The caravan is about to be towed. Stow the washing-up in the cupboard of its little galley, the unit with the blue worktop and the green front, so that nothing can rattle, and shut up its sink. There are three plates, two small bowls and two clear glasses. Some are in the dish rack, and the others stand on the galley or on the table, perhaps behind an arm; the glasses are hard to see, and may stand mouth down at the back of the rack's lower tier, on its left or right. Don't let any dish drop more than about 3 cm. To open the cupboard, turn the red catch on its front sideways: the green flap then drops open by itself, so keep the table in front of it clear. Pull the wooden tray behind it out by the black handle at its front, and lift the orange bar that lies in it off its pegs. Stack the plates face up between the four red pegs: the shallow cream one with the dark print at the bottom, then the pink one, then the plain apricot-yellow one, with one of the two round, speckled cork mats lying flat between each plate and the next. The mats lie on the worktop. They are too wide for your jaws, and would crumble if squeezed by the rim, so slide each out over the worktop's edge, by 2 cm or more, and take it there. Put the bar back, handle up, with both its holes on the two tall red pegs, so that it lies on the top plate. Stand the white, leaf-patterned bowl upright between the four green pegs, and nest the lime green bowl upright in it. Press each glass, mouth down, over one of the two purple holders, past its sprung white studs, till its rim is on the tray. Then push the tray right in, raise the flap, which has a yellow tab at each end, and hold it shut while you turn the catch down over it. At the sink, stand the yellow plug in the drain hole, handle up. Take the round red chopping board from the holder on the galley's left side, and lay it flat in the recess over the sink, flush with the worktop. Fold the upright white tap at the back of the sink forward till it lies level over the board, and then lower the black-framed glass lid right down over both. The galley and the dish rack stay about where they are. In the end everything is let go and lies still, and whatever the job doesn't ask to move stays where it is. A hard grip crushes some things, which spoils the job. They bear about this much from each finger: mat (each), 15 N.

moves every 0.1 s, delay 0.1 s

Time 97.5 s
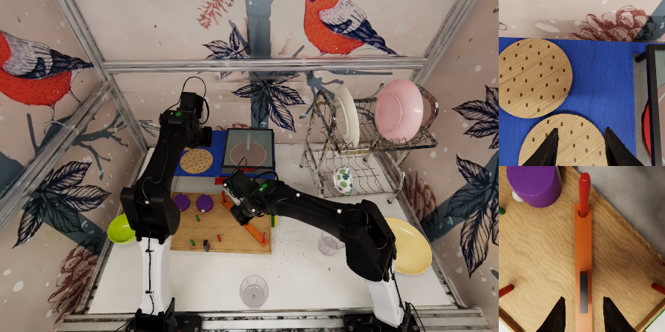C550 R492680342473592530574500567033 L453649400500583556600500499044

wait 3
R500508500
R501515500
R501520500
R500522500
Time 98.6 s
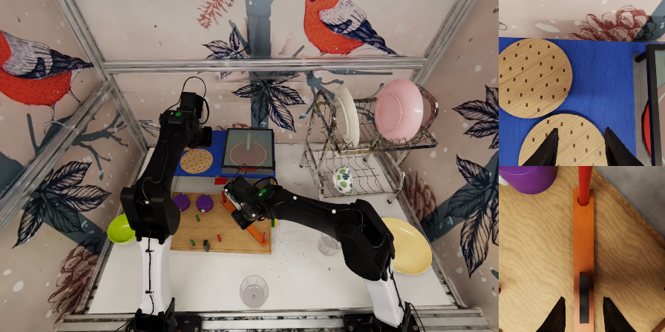C550 R492686342474592529574500567033 L453649400500583556600500499044

R499513501
R499514501
R500514501
R500511501
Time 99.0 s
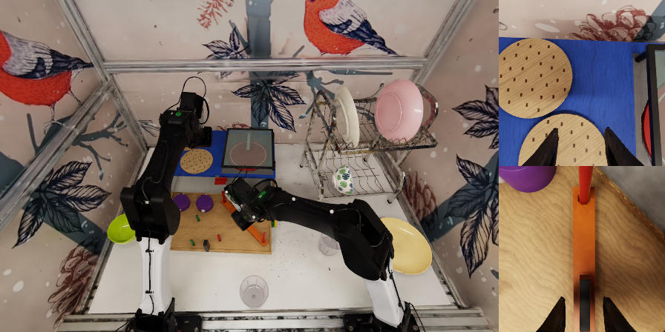C550 R492688342474592529574500567033 L453649400500583556600500499044

R499508500
R499505500
R499505500
R500505500
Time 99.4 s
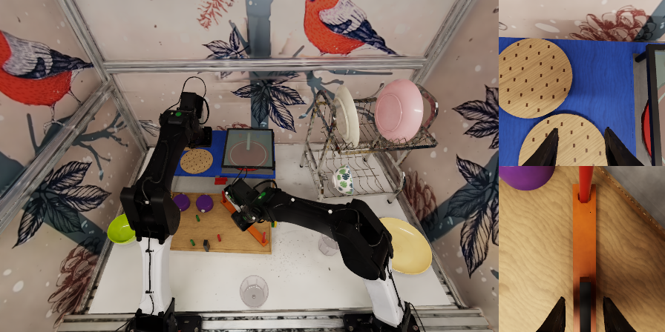C550 R492689342473592529574500567033 L453649400500583556600500499044

R500506500
R501505500
R501504500
hold
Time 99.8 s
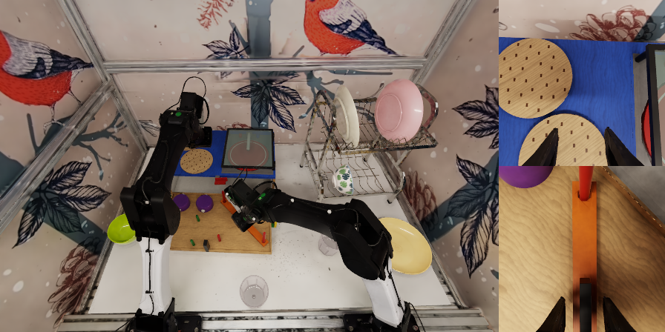C550 R492691342473592529574500567033 L453649400500583556600500499044

hold
hold
R500500500499499500492
R500500500499499499492
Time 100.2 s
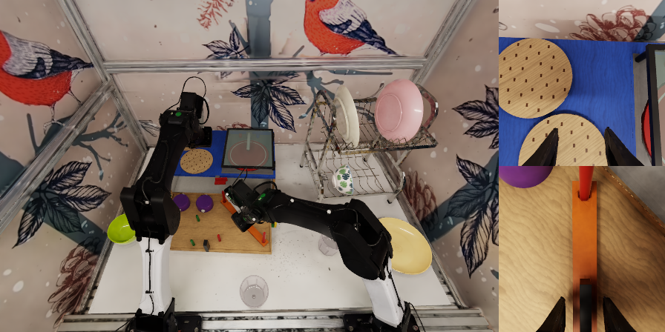C550 R492691342473592530574500567031 L453649400500583556600500499044

R500500499500499499484
R500499499500500499484
R500498500500500500487
R501499500500500500491
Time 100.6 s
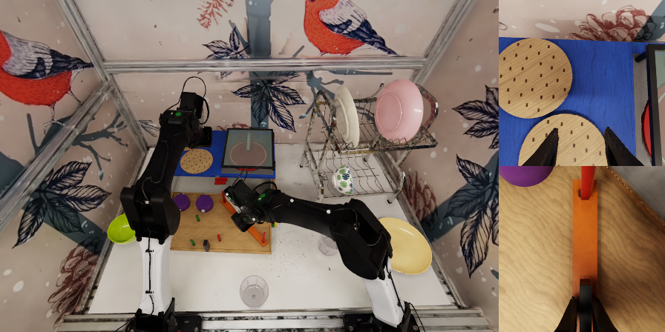C550 R492691342473592529574500567011 L453649400500583556600500499044

R500499500499500500492
R500499500499500500495
R500498500500500500495
R500486499
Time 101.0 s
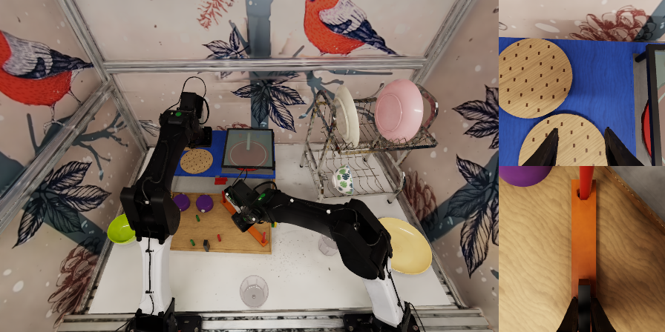C550 R492691342473592529574500567010 L453649400500583556600500499044

R500474499
R500462500
R500454500
R501450500
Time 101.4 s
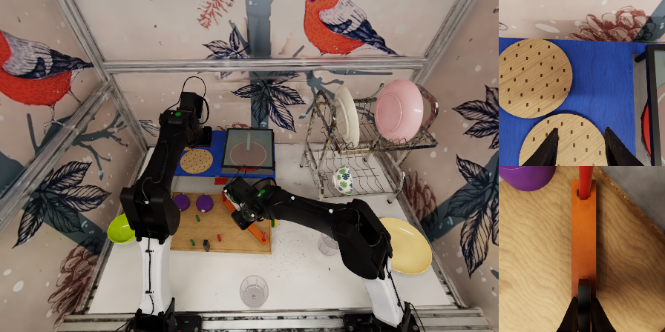C550 R492686342475593528574500567010 L453648400500583556600500499044

R501447499
R501444499
R502442499502500503491
R501453499502500503491
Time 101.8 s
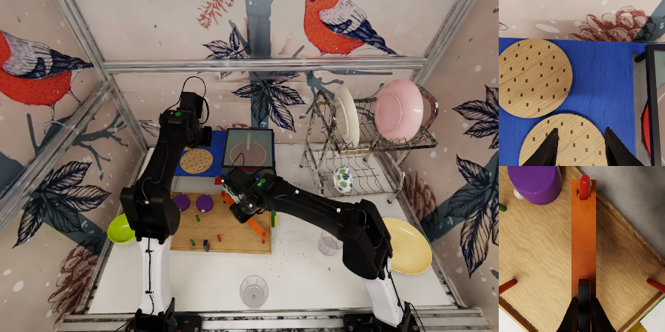C550 R492674342476593527574500567010 L453648400500583556600500499044

R501467499502500503491
R501478499502500503491
R502483499502500502491
R500483500503500503491
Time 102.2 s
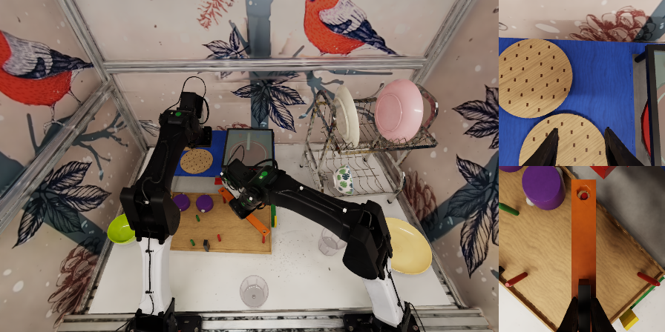C550 R492670342476594526574500568010 L453648400500583556600500499044

R499482501504500504491
R499482501504500504491
R499484501503500503491
R499488501502500503491
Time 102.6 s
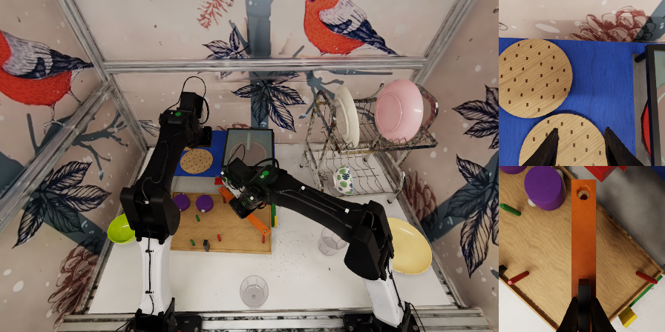C550 R492668342475593527574500568010 L453648400500583556600500499044

R498496501
hold
R498501501
hold
hold
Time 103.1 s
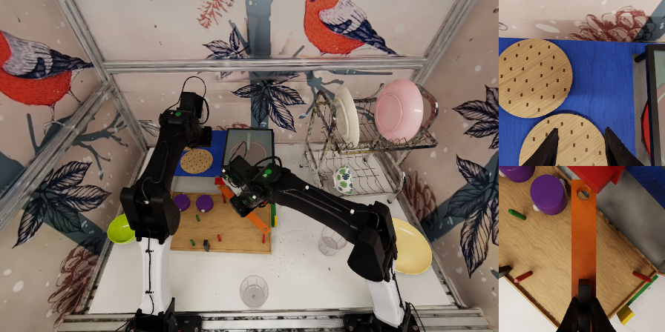C550 R492665342473592528574501568010 L453648400500583556600500499044

hold
hold
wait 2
R514500493498505499491
R527499486495509500491
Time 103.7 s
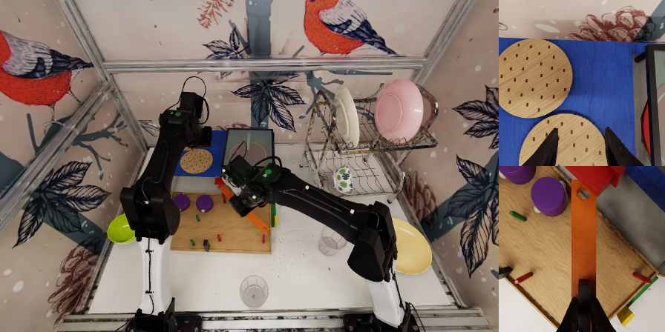C550 R492665342473592529574501568010 L453648400500583556600500499044

R539497479493513500491
R542491479493515501491
R542490480493517502491
R545495481491518501491
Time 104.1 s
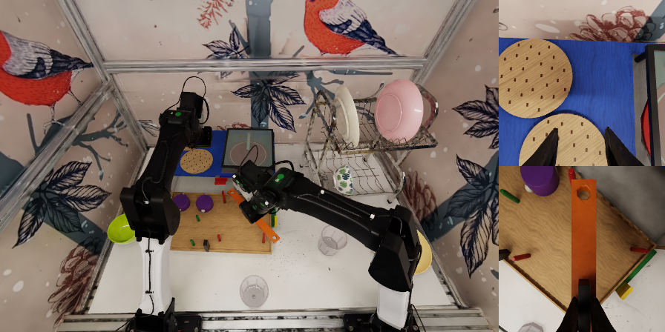C550 R502664335475593526579504561010 L453648400500583556600500499044

R548503482491518500491
R549507482491517499491
R549509482492517499491
R548511488494517499491
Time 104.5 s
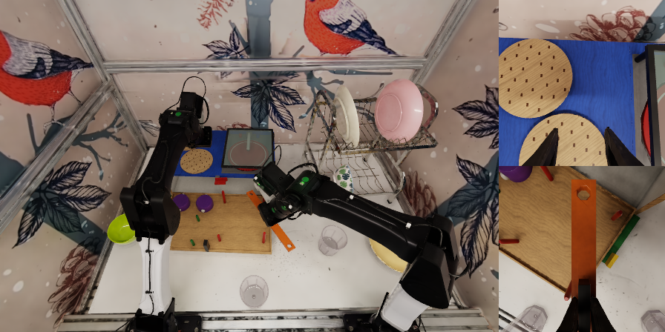C550 R515662330478594524587509548010 L453648400500583556600500499044

R548514492496517499491
R547516497497516498491
R540523506501516498491
R533529515504517497491
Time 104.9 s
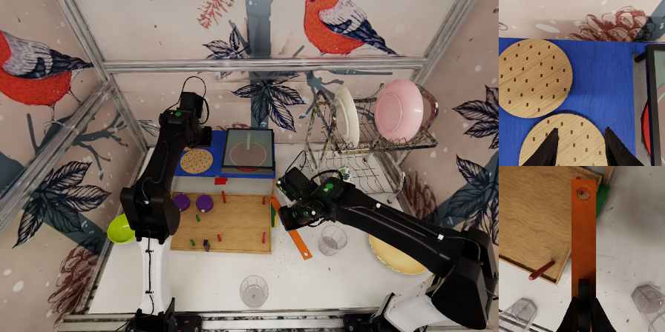C550 R532666327482595524594510532010 L453648400500583556600500499044

R527531520506516496491
R517535525508517496491
R508537528509517496491
R503538528508517495491
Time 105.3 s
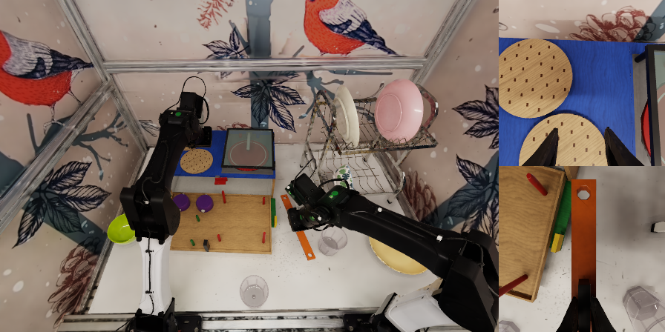C550 R537674331487594531597507521010 L453648400500583556600500499044

R502544524506515495491
R504544519505513495491
R505537513504510496491
R504532509502508496491
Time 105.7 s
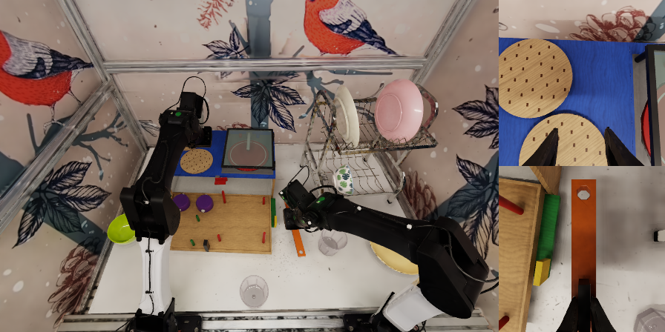C550 R537684337493592537599503510010 L453648400500583556600500499044

R504529506502506497491
R505529503501505496491
R507526500499504496491
R506524500499503496491
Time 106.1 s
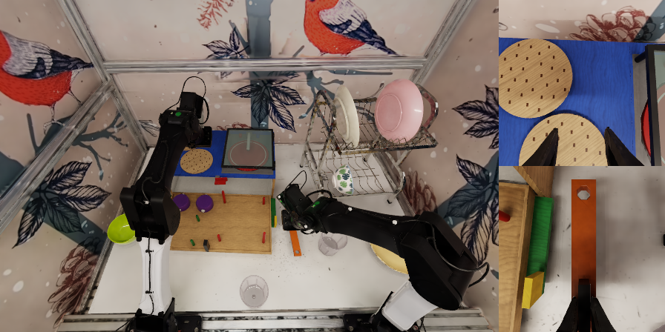C550 R536690340494591540600504507010 L453648400500583556600500499044

R506522499499503496491
R507524498498503495491
R508525497498503495491
R508525497498503495491
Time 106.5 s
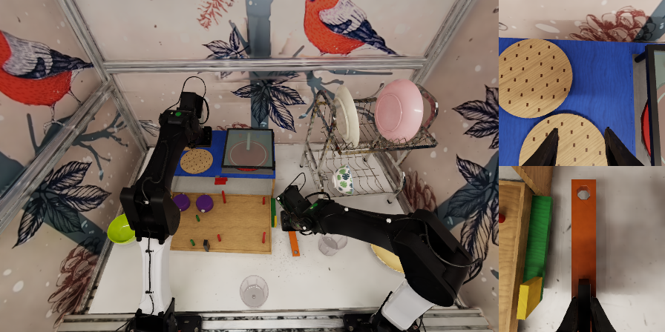C550 R536692340493591541600504507010 L453648400500583556600500499044

R509525496498503495491
R508522497498502495491
R508519496498502495491
R509516496498502495491
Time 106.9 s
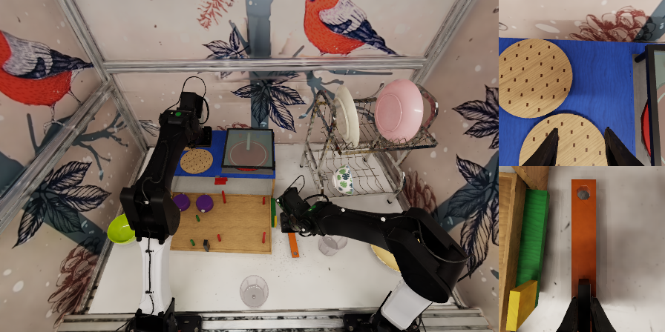C550 R536695340493591541600504507010 L453648400500583556600500499044

R509516496498502495491
R509516495498502495491
R509515496498503495491
R509513496498502495491
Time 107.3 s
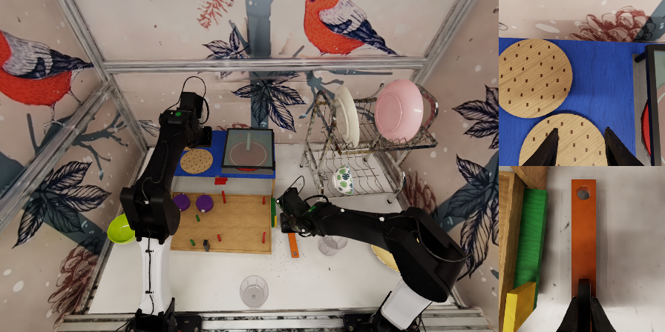C550 R536696340494591541600504506010 L453648400500583556600500499044

R506508497498502497491
R503504498
R502501499
R501501499
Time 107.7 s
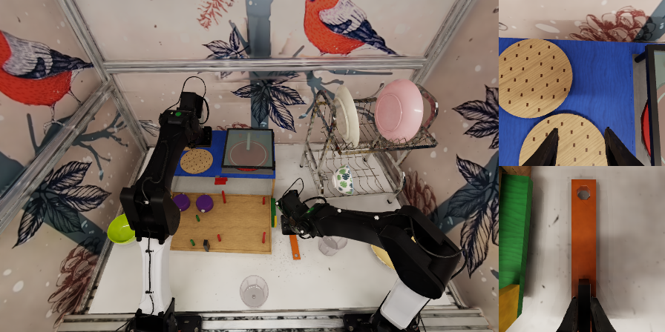C550 R537698340497592540600501505010 L453648400500583556600500499044

hold
hold
hold
hold
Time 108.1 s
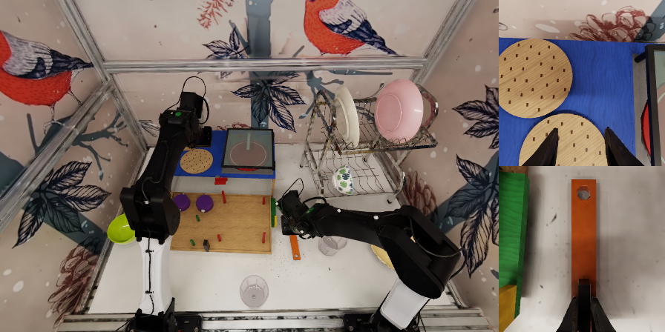C550 R538699340498592540600501504010 L453648400500583556600500499044

hold
R500500500500500500517
R500500500500500500517
R500500500500500500514
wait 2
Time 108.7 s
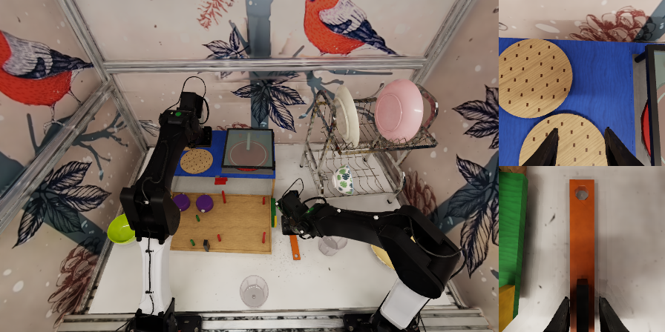C550 R538699340498592540600500504025 L453648400500583556600500499044

hold
R499481499
R499462499
R502442500503497502515
R504426502506494505515
R511421501509489507507
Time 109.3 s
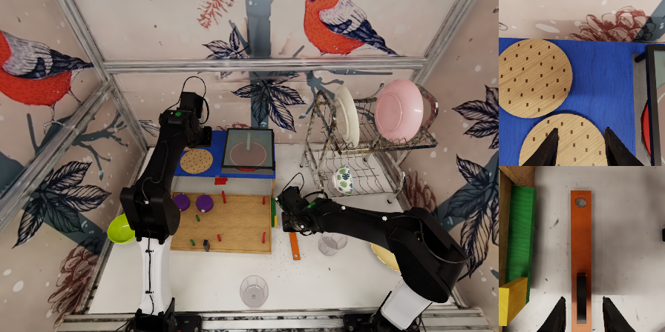C550 R538690340499592539600500504035 L453648400500583556600500499044

R516424500510485508500
R522428499511484508500
R522429497512482508500
R522430494512482508500
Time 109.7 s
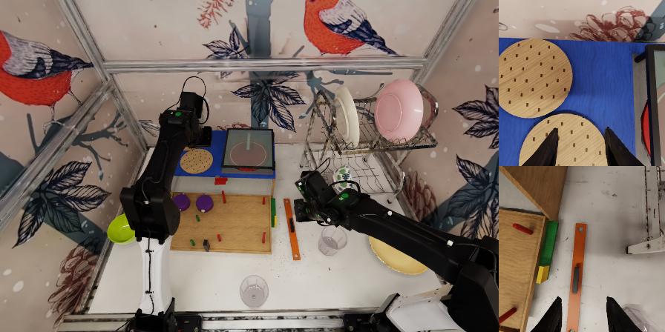C550 R544668340487587548599507514039 L453648400500583556600500499044

R521429493513482509500
R522429490514483509500
R522430487515483509500
R522430485516483509500
